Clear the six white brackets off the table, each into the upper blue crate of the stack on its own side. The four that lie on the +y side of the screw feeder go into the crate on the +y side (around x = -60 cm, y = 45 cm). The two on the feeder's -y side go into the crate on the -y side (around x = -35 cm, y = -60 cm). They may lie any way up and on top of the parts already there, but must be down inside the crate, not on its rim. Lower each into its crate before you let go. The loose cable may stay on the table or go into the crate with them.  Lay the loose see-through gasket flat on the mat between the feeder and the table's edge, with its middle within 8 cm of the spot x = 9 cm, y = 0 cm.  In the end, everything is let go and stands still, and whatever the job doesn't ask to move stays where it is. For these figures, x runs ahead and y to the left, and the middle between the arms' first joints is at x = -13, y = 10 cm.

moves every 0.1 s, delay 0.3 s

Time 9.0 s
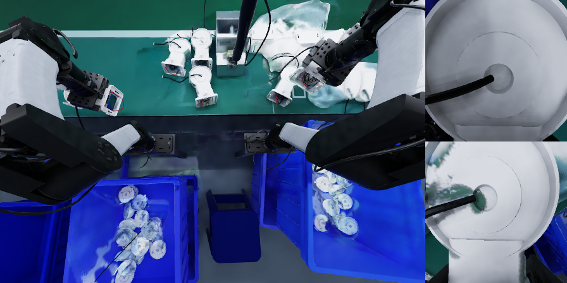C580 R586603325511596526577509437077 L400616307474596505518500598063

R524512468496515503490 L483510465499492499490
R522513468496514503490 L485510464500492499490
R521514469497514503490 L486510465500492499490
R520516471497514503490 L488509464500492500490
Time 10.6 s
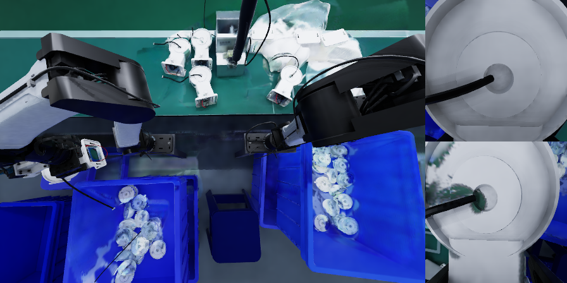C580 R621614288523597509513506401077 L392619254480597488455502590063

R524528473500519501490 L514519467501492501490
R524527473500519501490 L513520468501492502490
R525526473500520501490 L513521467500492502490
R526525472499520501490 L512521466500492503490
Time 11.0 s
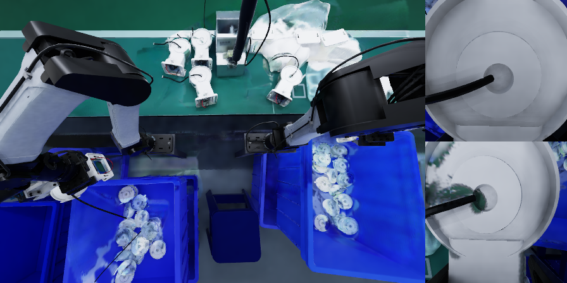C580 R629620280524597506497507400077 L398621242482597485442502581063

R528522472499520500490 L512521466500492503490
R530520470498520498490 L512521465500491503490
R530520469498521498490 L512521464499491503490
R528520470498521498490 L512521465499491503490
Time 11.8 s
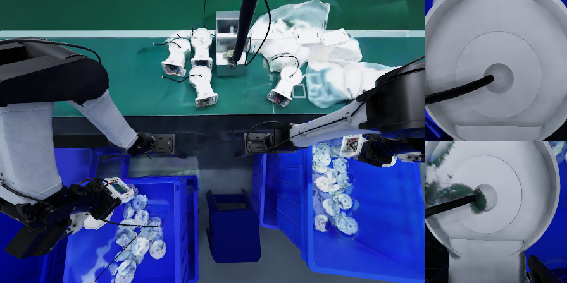C580 R644633263524597498461508408077 L412631221489598483421501561063

R511530469498522500490 L511518455495488503490
R507531470497521500490 L511518455494488503490
R502534469497522501490 L512523457494486502490
R499535468497522501490 L511527459494484501490
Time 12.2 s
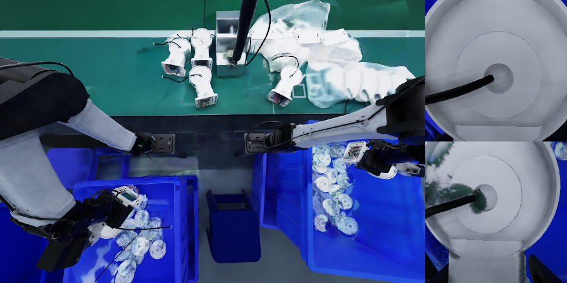C580 R650639255524597494445508417077 L418638212492598484413501550063

R496536469498522501490 L510529461494484500490
R494537469498522501490 L511532462494483499490
R491539469498522501490 L512533462494482498490
R490540471497521502490 L512533463494481498490
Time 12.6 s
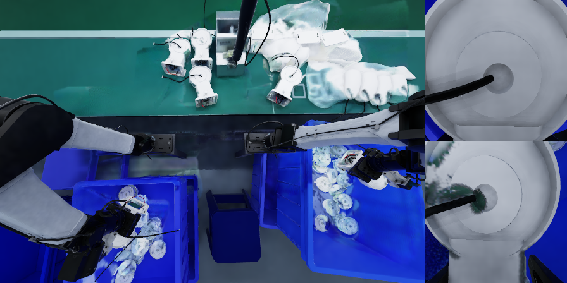C580 R651648247522597490430508429077 L422645202494598482408501538063

R487541471497522503490 L513534464494482497490
R486542471498522503490 L514535464493482497490
R486540471498522502490 L514535466494482497490
R488539470497522502490 L514536468494484497490
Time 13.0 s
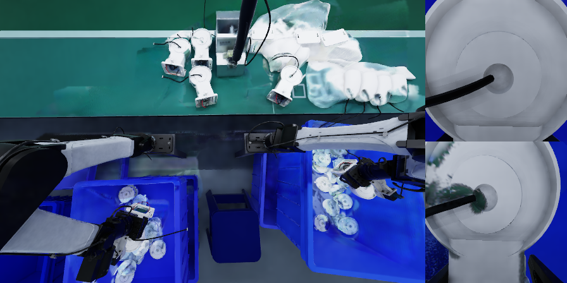C580 R651657238520597486418509443077 L425656194500598481403505524063

R489538469497522502490 L515537468495486497490
R490537470497521502490 L515537470495488496490
R487539470497522502490 L516538471496491496490
R485540471497522503490 L516539473497493496490
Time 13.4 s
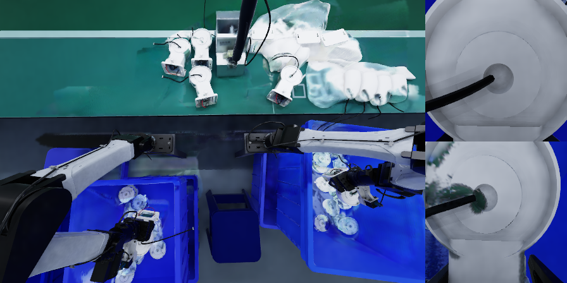C580 R648668231515597483409508460077 L428667185507598479401509509063

R484540473498521504490 L516538475497494496490
R483541472498521504490 L516539476497495496490
R481542471498522504490 L516540477498496495490
R479542472498521504490 L516540478498497496490
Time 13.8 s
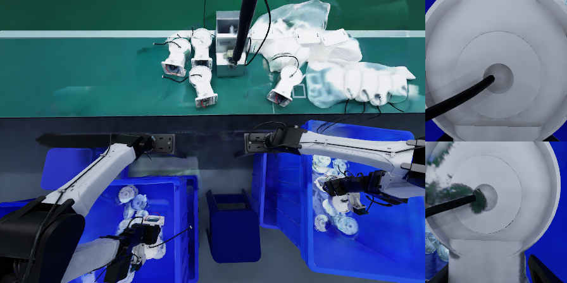C580 R648678222513597480403508478077 L431678176512597478401513502063

R478544473498519505490 L516541479499498495490
R477545475498516505490 L516542481499498495490
R478546476498514506490 L516543482499498495490
R478549480499510506490 L515545486500499495490
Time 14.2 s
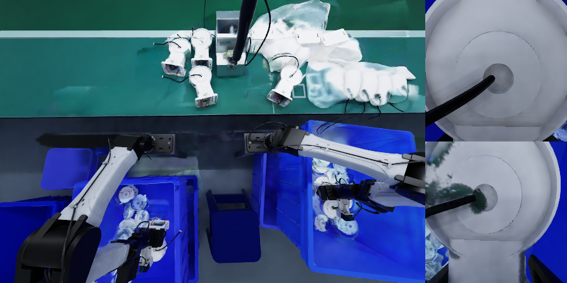C580 R646688213510597479400509496077 L435688167516596477401516499063

R478551484499508506490 L515547490500499496490
R478552488499505506490 L514548492501499496490
R478554494499504506490 L512550498501499497490
R480555499499503506490 L509552502501500497490
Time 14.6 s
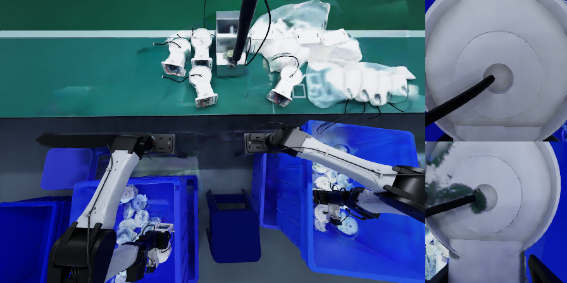C580 R645700204507597478401509508077 L438700159519595476402519497063

R481552502499502506490 L507551506
R481547504499501506490 L506548508
R481540504499501506490 L506542507
R482531504499501506490 L506531506
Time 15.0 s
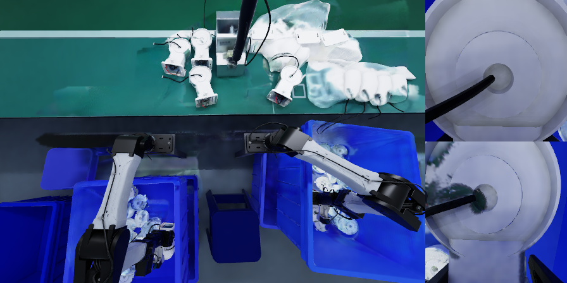C580 R644713201506597478401509511077 L440713156521595476402521497063

R482527504499501506490 L506526505
R481526505499501506490 L506524505
R479526505499502506490 L506524505
R477526507500502507490 L506523508
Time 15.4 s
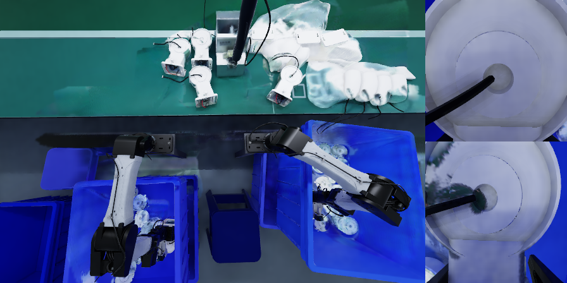C580 R644722200507597477401509510077 L440723156521595478402521497063

R476525508500502507490 L506522510
R477524507500502507490 L506521510
R477521507500502507490 L506518509
R477522507500502507490 L506519510
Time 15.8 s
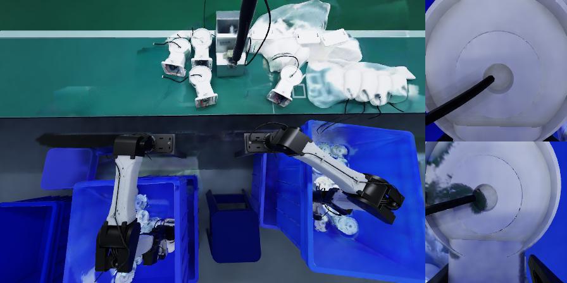C580 R645726200507597477401510510077 L440727155521595477402521497063

R477522508500502507490 L506519510
R476522508500502507490 L506518510
R475520509500502507490 L507516511
R476518509500502507490 L507514510
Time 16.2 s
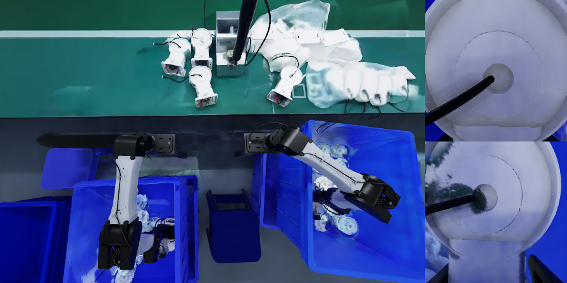C580 R645728200508597477401510510077 L440729155521595476402521497063

R477516508500502507490 L506513509
R477515507500502507490 L506513510
R477515507500502507490 L506513511500499498515
R479514507500501506490 L506512511501499498515
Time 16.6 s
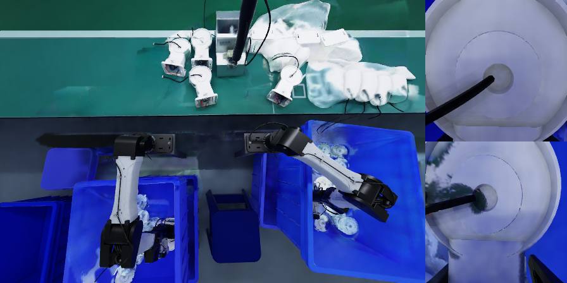C580 R645729200507597477401510510077 L440730155521595476402521497063

R484510505500501505490 L504508509501499499514
R490504503500501503490 L502506508
R495500501 L500506509
R498499501 L499505509
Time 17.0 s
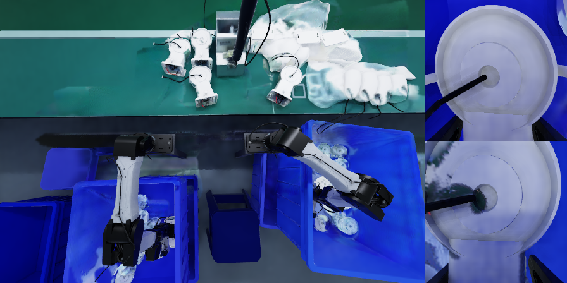C580 R641732201503597477401506511077 L441732155523594475403523496076

L499505509
L499504508
L499504508
L500503507
